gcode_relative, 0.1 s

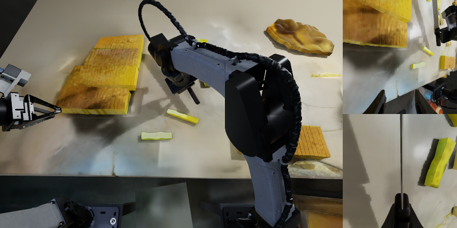R 438 -63 51, 33 -32 -89, 36 -83 43, 16. L 260 311 177, 38 -56 -74, 1 -79 61, 42. Camera 64 -7 557, 45 1 -89, 0 -100 -1

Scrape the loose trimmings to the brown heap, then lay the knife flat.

T1 G91 G1 X0.0 Y0.2 Z1.1 A-0.1 B-0.2 C0.0 S0.0
T2 G91 G1 X0.0 Y0.0 Z0.0 A0.0 B0.0 C0.0 S42.0
